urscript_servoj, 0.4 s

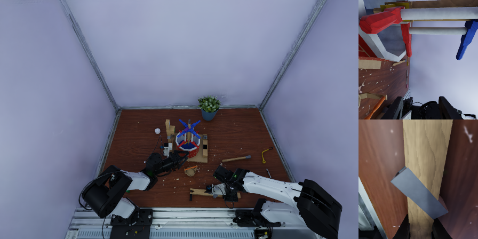R joints 51 73 31 -47 -1 -35, 103 -176 15, 0 0 -100, 100 -7 0, 26. L joints -35 87 17 61 28 -86, 258 35 151, 47 -88 -12, 6 -10 99, 50. Camera -104 50 895, 64 3 -77, 1 -100 -3
servoj([0.8884, 1.2761, 0.5431, -0.8279, -0.0158, -0.6070]) # right
rq_move(183) # right
servoj([-0.6033, 1.5140, 0.3037, 1.0606, 0.4832, -1.5044]) # left
rq_move(118) # left

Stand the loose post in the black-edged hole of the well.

servoj([0.8825, 1.2061, 0.6542, -1.0046, -0.0146, -0.6220]) # right
rq_move(255) # right
rq_move(117) # left
